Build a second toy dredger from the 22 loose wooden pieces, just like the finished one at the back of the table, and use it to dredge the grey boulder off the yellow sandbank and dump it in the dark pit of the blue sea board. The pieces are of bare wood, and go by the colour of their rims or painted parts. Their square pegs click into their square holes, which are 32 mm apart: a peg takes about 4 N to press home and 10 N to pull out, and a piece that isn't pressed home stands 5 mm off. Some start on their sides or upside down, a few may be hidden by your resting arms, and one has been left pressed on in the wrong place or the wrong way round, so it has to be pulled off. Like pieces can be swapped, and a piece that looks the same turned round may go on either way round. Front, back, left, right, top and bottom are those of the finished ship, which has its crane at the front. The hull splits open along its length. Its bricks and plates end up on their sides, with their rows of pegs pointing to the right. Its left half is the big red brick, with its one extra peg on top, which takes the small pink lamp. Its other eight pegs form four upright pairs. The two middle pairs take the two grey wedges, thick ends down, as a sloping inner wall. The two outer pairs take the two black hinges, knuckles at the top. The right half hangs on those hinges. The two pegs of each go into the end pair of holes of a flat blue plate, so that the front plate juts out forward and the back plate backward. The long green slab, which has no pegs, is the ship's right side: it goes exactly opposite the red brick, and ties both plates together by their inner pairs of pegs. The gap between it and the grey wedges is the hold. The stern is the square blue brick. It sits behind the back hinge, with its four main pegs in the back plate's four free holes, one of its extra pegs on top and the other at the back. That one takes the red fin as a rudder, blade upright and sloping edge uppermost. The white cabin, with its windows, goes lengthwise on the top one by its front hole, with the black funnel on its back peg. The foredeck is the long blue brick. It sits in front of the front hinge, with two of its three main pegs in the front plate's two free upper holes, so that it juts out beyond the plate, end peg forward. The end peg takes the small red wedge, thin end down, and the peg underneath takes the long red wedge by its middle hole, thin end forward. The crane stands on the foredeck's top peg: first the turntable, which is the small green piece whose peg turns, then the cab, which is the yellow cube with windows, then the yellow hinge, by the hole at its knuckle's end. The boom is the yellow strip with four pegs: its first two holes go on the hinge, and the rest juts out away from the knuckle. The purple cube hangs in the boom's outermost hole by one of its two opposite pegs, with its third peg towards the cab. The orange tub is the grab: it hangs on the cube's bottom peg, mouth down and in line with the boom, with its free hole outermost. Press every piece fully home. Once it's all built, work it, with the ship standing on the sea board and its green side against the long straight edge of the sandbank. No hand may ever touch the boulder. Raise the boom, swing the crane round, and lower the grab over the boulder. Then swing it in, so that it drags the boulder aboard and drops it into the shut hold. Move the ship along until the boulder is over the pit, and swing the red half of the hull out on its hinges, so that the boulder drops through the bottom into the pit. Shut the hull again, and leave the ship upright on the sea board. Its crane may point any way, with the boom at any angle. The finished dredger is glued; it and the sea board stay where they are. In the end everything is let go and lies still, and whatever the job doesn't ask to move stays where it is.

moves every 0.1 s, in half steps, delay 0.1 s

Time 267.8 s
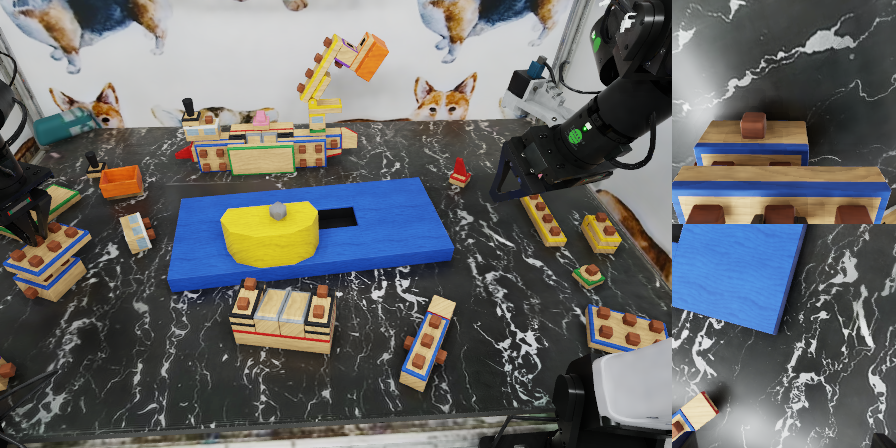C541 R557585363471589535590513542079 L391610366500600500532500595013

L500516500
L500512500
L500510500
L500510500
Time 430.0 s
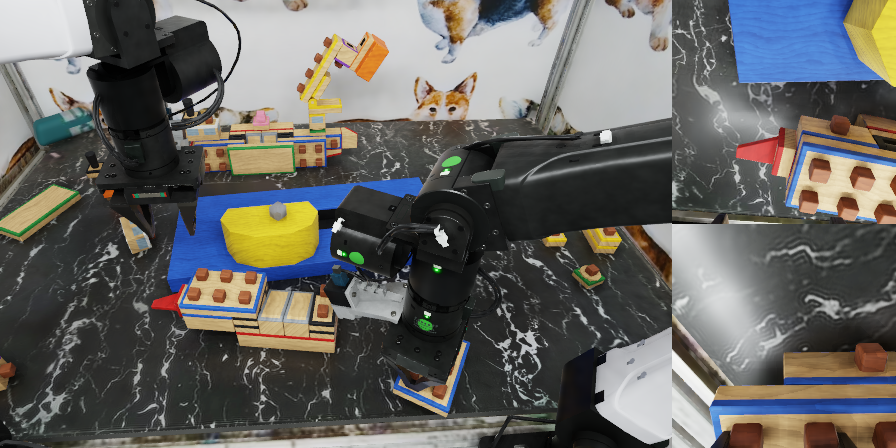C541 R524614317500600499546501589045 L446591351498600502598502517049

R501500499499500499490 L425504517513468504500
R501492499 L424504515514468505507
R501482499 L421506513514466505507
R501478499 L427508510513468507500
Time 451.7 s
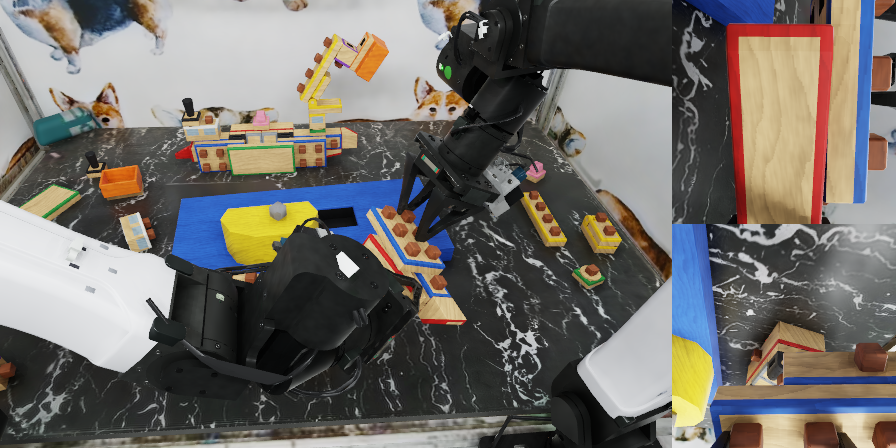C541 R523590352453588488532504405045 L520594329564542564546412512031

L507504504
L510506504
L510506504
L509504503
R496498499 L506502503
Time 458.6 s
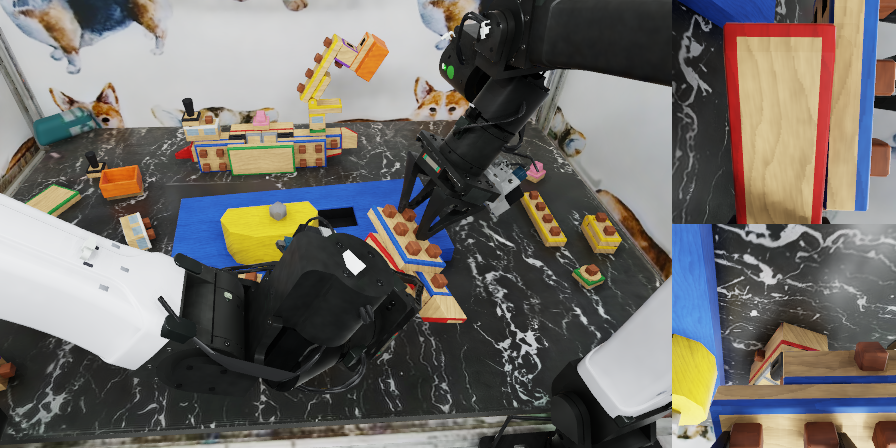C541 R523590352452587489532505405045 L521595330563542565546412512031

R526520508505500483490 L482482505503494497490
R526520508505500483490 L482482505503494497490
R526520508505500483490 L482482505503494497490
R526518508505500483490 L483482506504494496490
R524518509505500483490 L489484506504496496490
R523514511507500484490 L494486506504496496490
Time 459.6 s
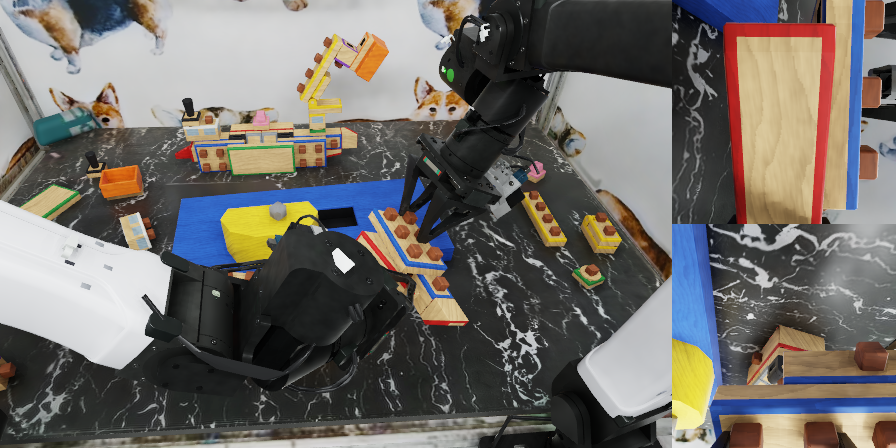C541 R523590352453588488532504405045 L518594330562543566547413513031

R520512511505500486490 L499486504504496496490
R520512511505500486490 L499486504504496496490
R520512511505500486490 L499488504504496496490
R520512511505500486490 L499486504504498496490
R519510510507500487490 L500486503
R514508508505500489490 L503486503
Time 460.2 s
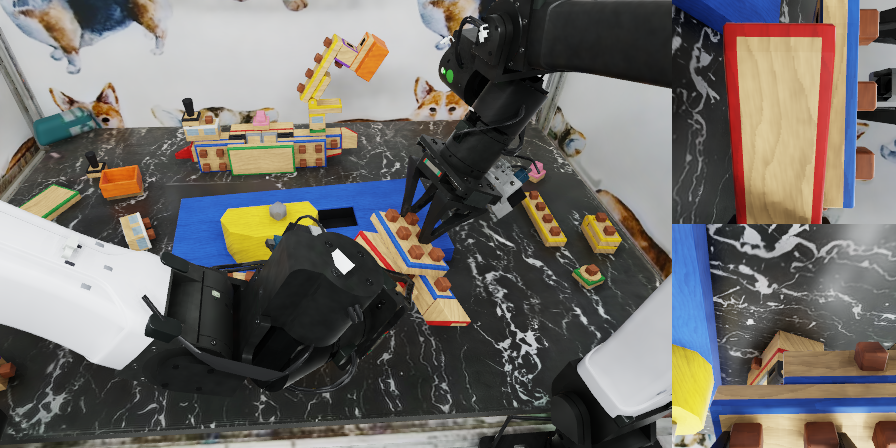C541 R524591352456589489532504405045 L518594330561543566547413513031

R510504507504500493490 L504486501
R504500504 L504490501
hold
R499496501 L501506499
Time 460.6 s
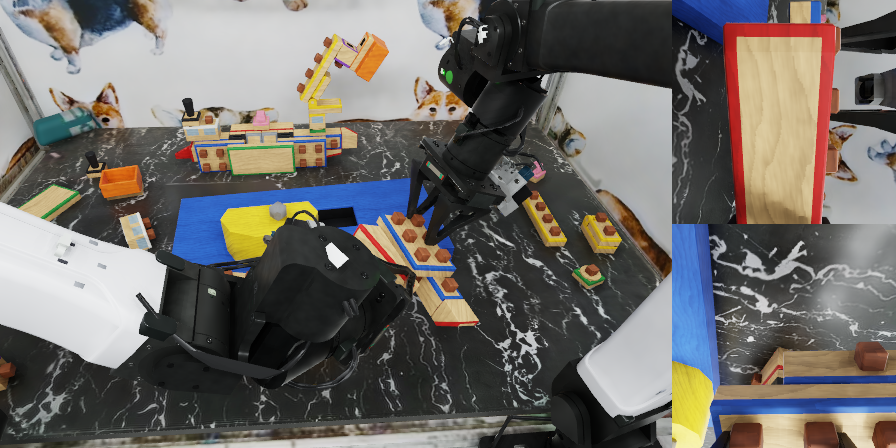C541 R526593353460591490532504405045 L518591331562539567544411512031

R499496501 L501506499
R499496501 L501506499
R491492497500500506490 L506512491499504504490
R487488496500500508490 L510518487496508504490
R483486495499500510490 L512520484494510506490
R484486493499500510490 L512520484494510506490
R481484493497502511490 L508518483494510506490
R480482492497502514490 L501514482494508506490
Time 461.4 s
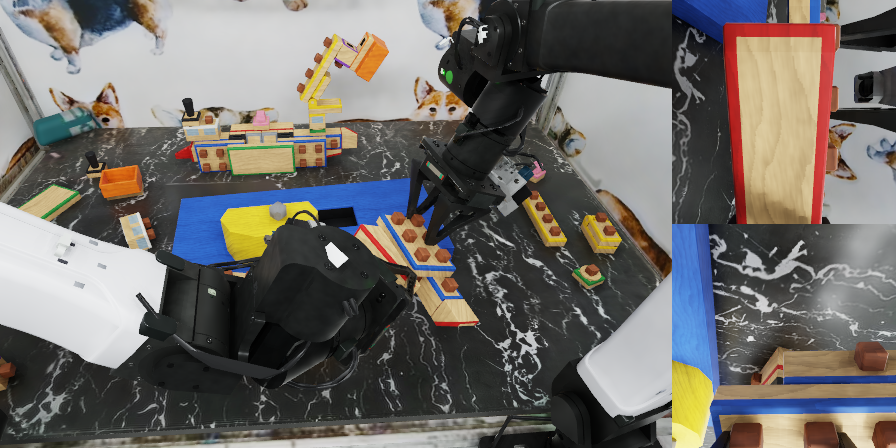C541 R526592353459591490532504405045 L519592330563540567544411512031

R477480492497502514490 L495512482496508504490
R476478491496502516490 L491510480497508506490
R480480492496502513490 L493514482496508507490
R481480493497502511490 L497520483496508507490
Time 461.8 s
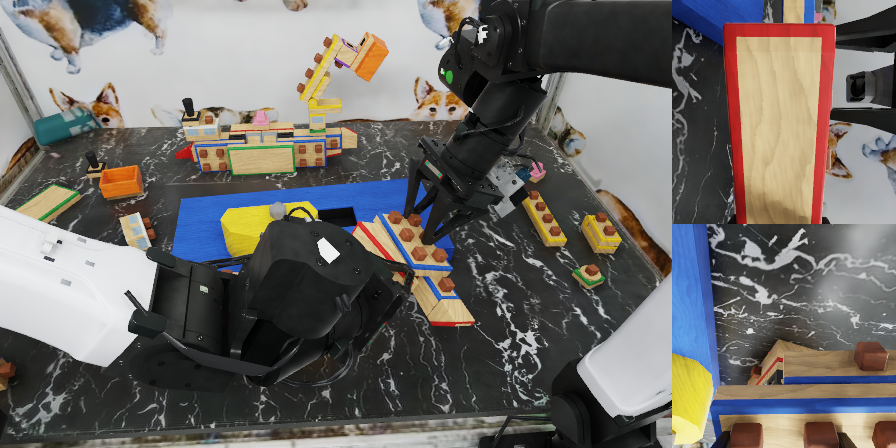C541 R525592352456589489532504405045 L518589330564538567542410512031

R484482493499502510490 L498526484496506510490
R486484495499502510490 L500528486496506510490
R486484495499502507490 L500528486496506510490
R487484493499502507490 L500528486496506510490
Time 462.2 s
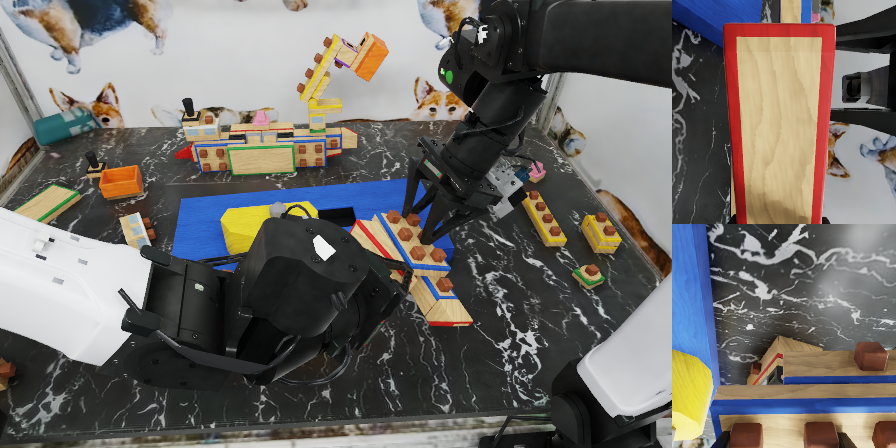C541 R524592352456589489532504405045 L517589330564539567542410512031

R487484493499502507490 L500526486496506510490
R489484495499502507490 L500526486496506510490
R489484495499502507490 L500526486494506509490
R486484495499502507490 L500524486496506507490
R489484495499502507490 L503524486496506507490
R489484495499502507490 L503524486496506507490
R489484495499502507490 L501524487496506507490
R489484495499502507490 L503524486496506507490
R489484495499502507490 L503524486496506507490
R489484495499502507490 L503524486496506507490
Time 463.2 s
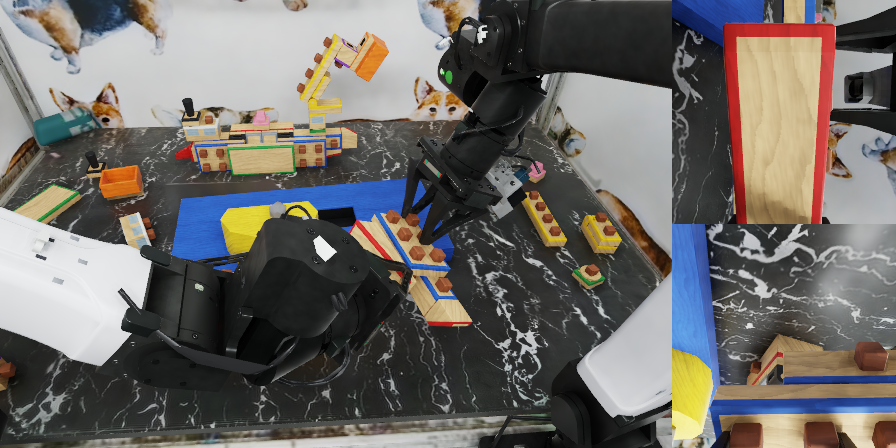C541 R524591352455589488532503405045 L517590330563539567543410512031

R490486496500502506490 L503524486496506507490
R493486499 L501524487496506507490
R494488500 L501524487496506507490
R497488500 L500522489496506507490
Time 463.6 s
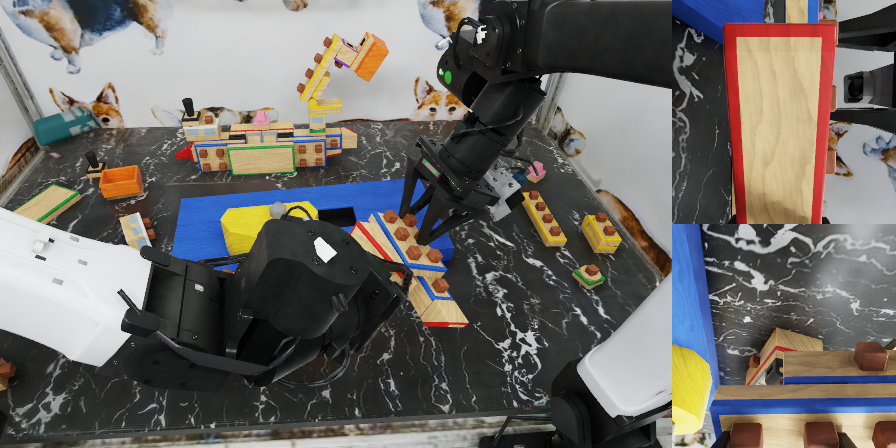C541 R523591352454588487531503405045 L517590330564540566543411512031

R497488500 L501520490496504507490
R497488500 L501520490497504506490
R497488500 L500518492497504506490
R497488500 L501516493497504506490
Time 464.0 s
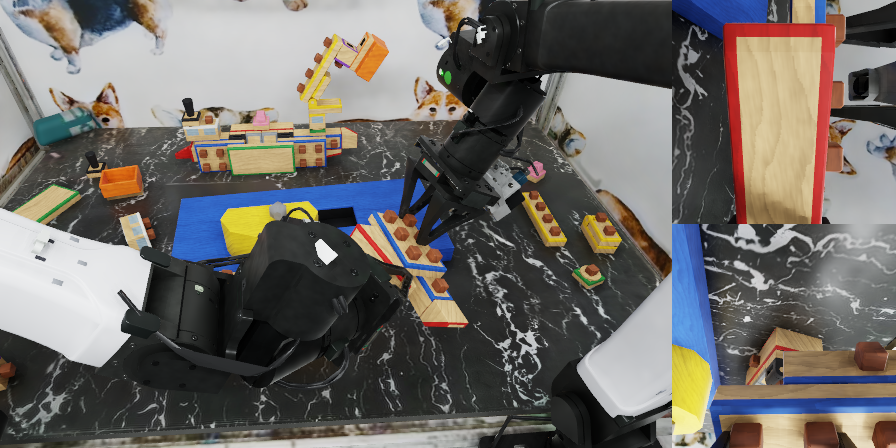C541 R523591351454588487531503405045 L517590329564540566544411512031

R497490500 L501516493497504506490
R496492501 L501516493497504506490
R496492501 L501516493497504506490
R496492501 L501516493497504506490
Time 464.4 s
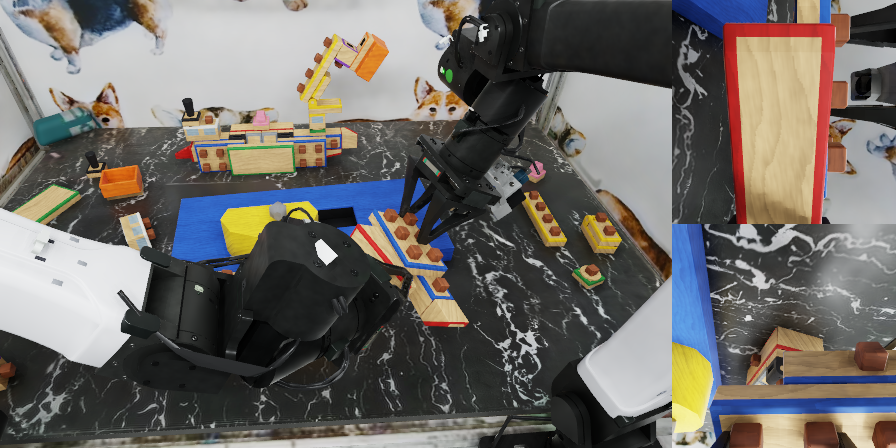C541 R523591351454588488531503405045 L517590329564540566544411512031

R496492501 L501516493499504504490
R496492501 L493528490497504503490
R496492501 L486538489
R497494500 L481542488
R497496500 L487530490
R501502499 L496510496498500493490
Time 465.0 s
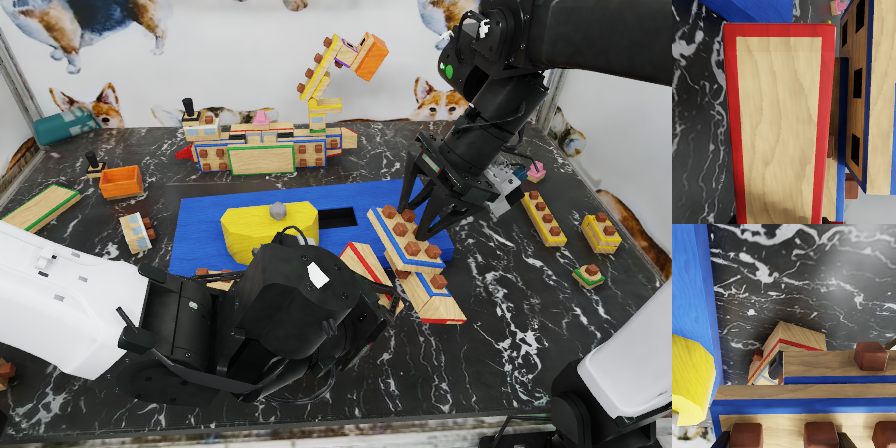C541 R522589351452587489531505405045 L513598327563545564549414512031

R503506500 L500502497498498490490
R503506503 L499502499498498490490
R504506501 L497504497500498492490
R504506501 L496506499500498492490
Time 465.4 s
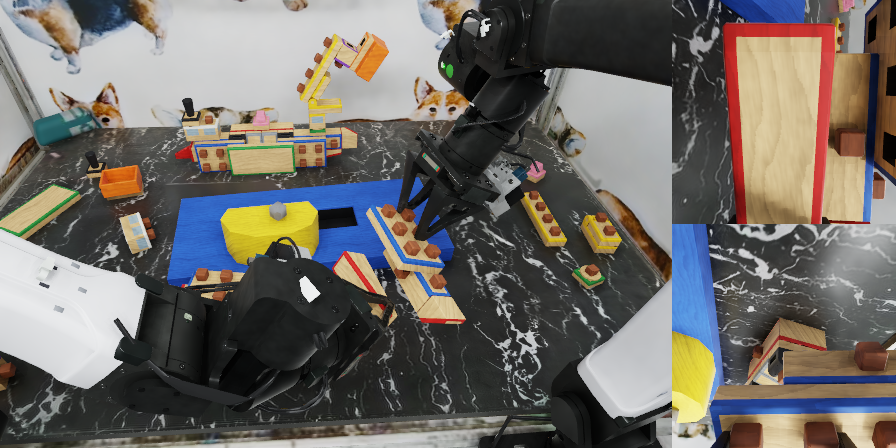C541 R522589351452587489531504405045 L512600327563545563549414513031

R504506501 L499500499500498492490
R504506501 L503494500501498490490
R503506503 L504490501501498490490
R504506501 L504490501500498492490
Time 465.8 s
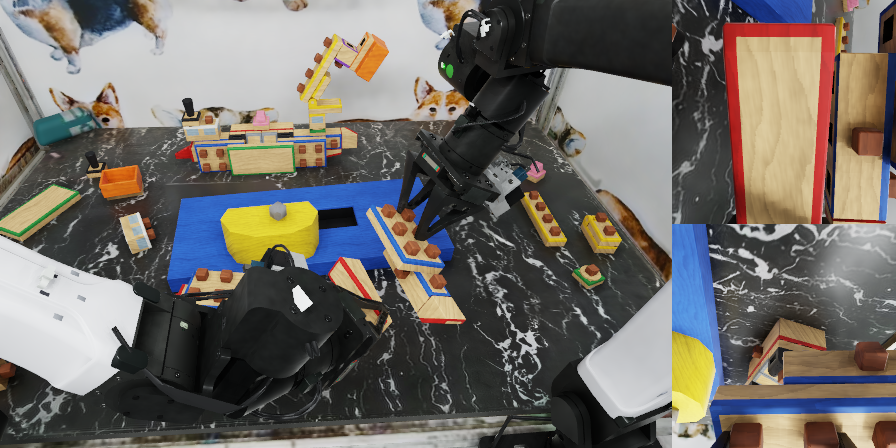C541 R522589351452587488531504405045 L512601326564545563548413513031

R504506501 L504492501501498493490
R504506501 L504492501501498493490
R504506501 L504492501501498493490
R503506503 L503492503500498494490
R504506501 L503494503
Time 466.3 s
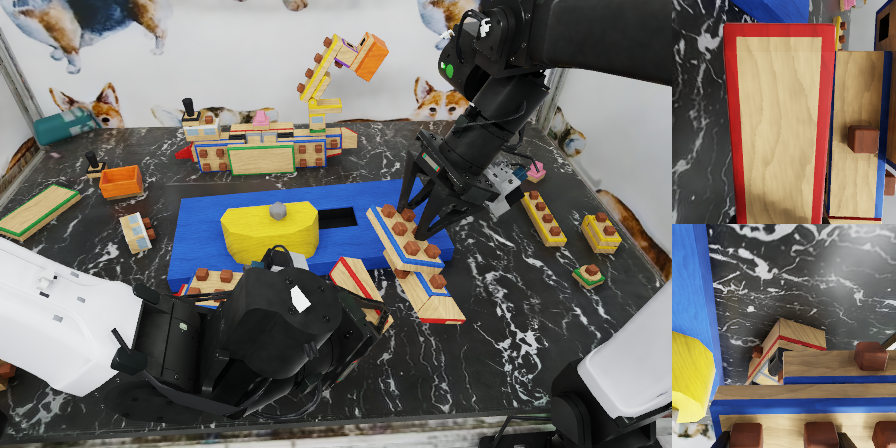C541 R522589351452587488531504405045 L512601326564544563547413513031

R504506501 L503494503
R503506503 L503494503
R503506503 L503494503
R503506503 L503494503
R503506503 L503494503
R503506503 L503494503
R504506501 L501496501
R504506501
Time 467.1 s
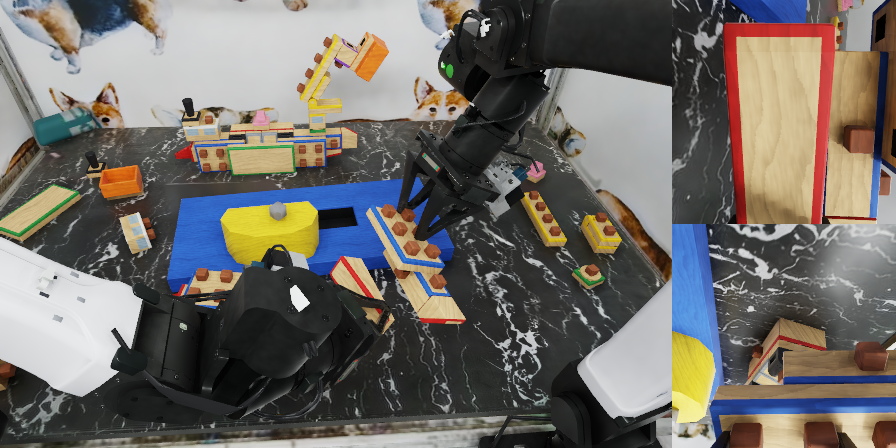C541 R522589351452587488531504405045 L512600326565543563546412514031

R503506503
R503506503
R504506501
R504506501
R504506501
R503506503
R503506503
R503506503
R501506501
R501506501 L501484504
R501506501 L504468504501502501490
R501504501 L507452507
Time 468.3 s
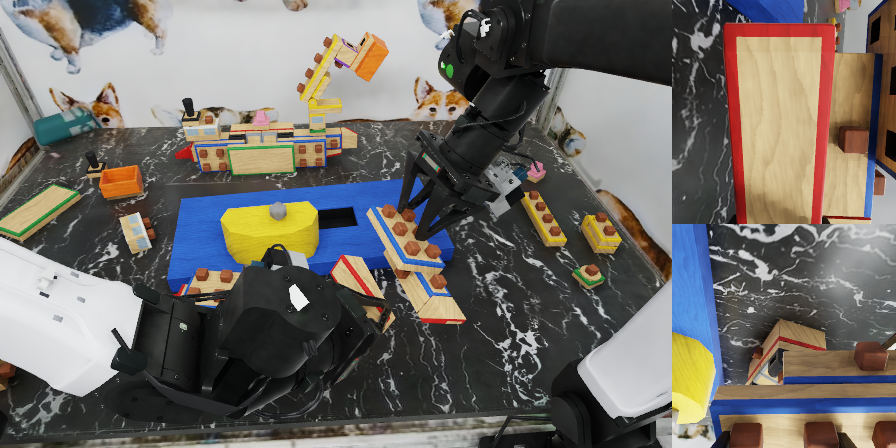C541 R522589351452587489531504405045 L512600326564544563546412514031

R501504501 L511434508503506500490
R501504501 L520446508503506497490
R501504501 L521470510503506500490
R501504501 L520494508501506504490
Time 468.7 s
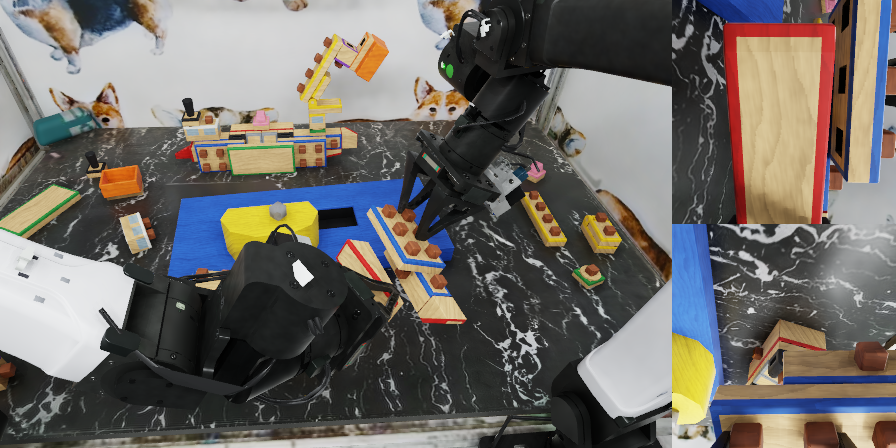C541 R523589351453587489531504405045 L514593327566541563544411512031

R501504501 L519502507500506506490
R500504500 L521496507499506504490
L521488507
R500504500 L524488507
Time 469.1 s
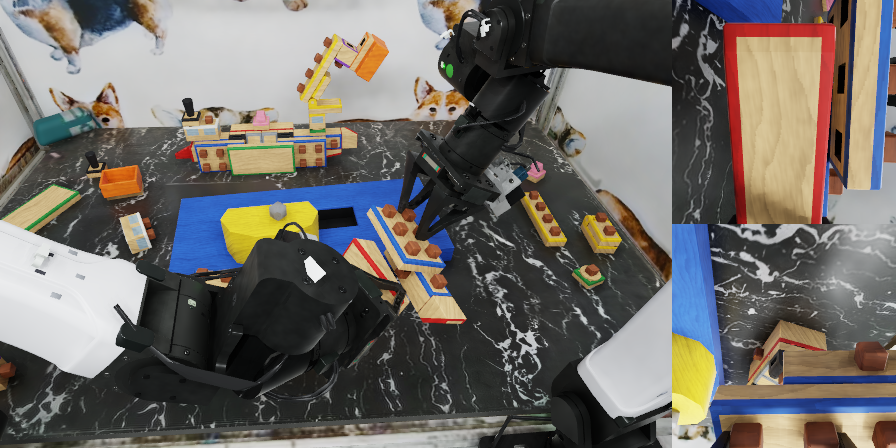C541 R523589352453587489531505405045 L517594328566542563545411512031

R501504499 L524494507
R501504499 L519500507
R501504499 L514498505
R501504499 L510494504
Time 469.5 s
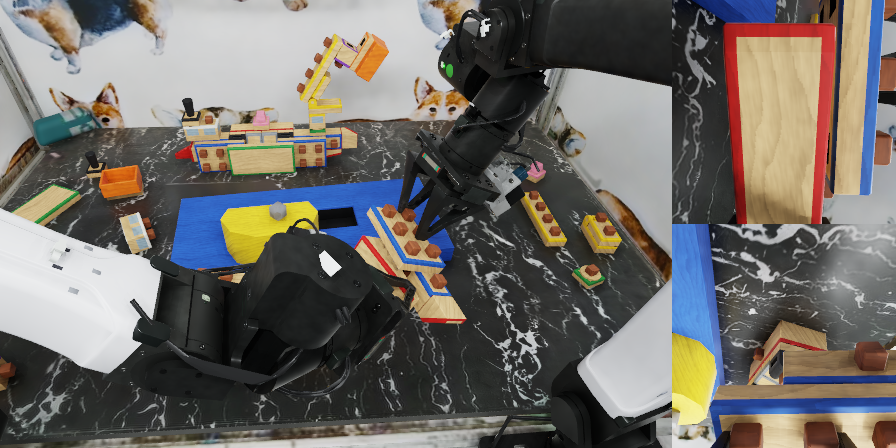C541 R523589352453587489531505405045 L518594328565542563545412513031

R500504497 L510492504
L509492503
L507492504
L507494504
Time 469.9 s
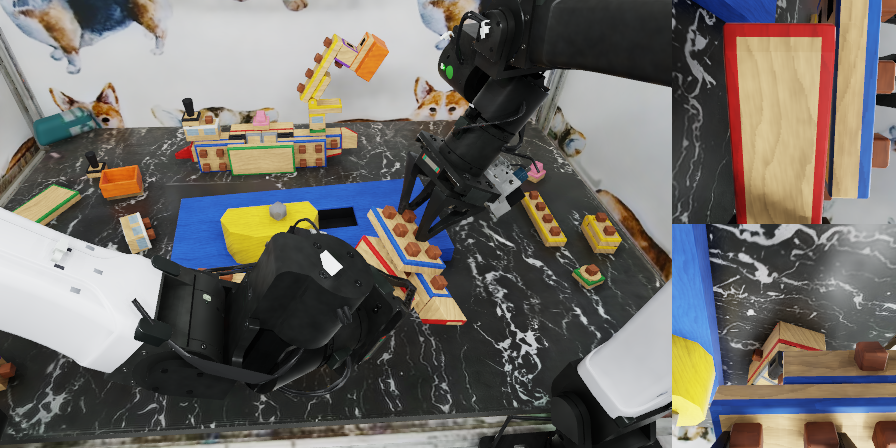C541 R523590351453587489531504405045 L518594328565542563545412513031

L509494503
L509494503
L509492503
L509492503
L509492503
L509492503
L509492503
L507494504
L504498501
L504498501
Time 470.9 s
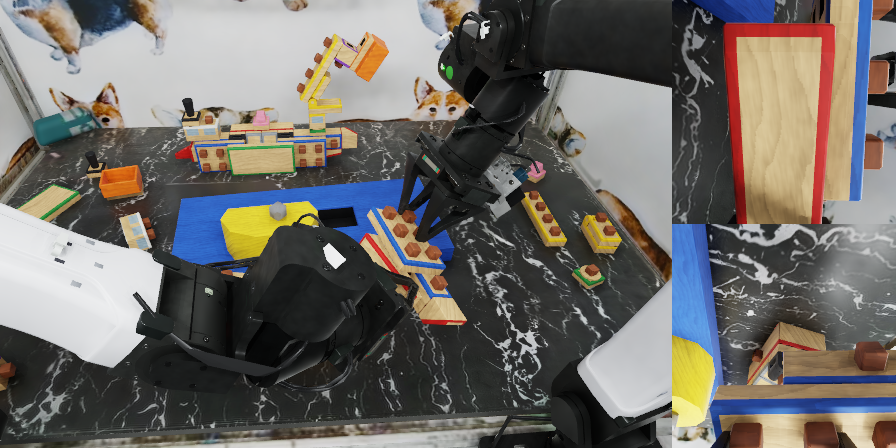C541 R523590351453587489531504405045 L519594328566543562546412512031

L504496501
L503496500
L503496500
L503496500
L503496500
L503496500
L503496500
L503496500
L503496500
L501500504501500496490
L502502507
L500502506
L499500504
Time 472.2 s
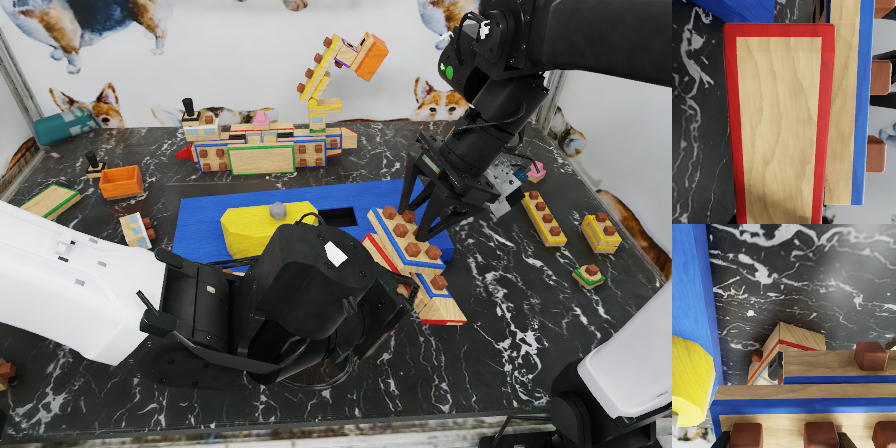C541 R523590351453587489531504405045 L519594329566543561547412512031

hold
hold
hold
hold
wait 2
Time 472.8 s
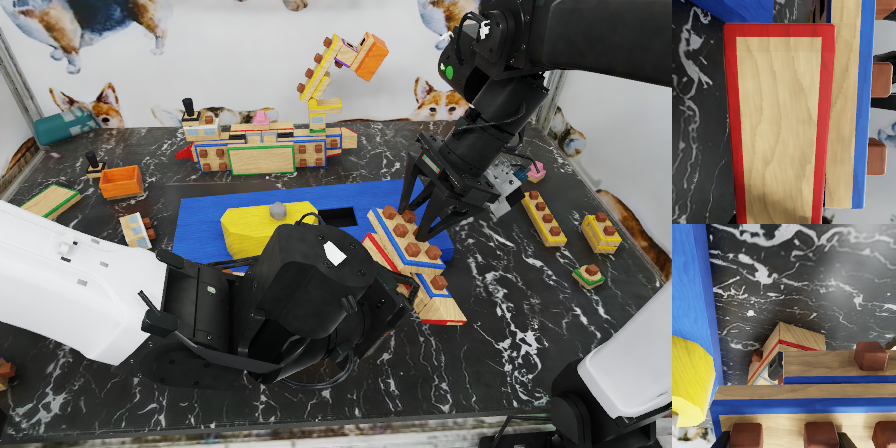C541 R523590351453587489531504405045 L519594329567543561546412511031

hold
hold
hold
hold
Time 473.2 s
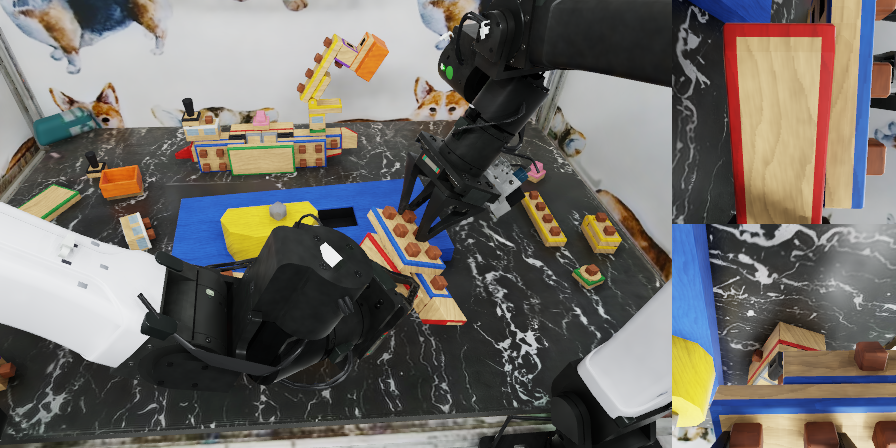C541 R523590351453587489531504405045 L519594329567542561545411511031

hold
hold
hold
L497500503500500500490
L497500503
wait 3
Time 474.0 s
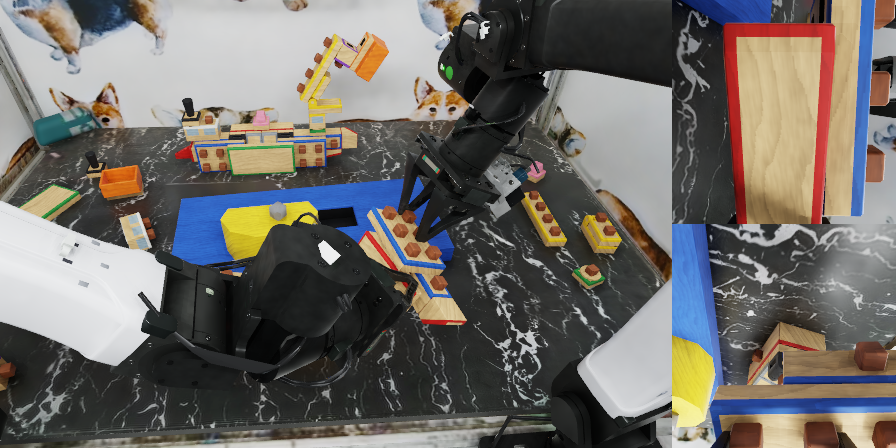C541 R523590352453587489531504405045 L519594330567541562545411511031

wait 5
L501502499500502500490
L504502499
L506504500
L508504500
L507504501
L507504501
L510506501
L513506501
L514508503
L516508504
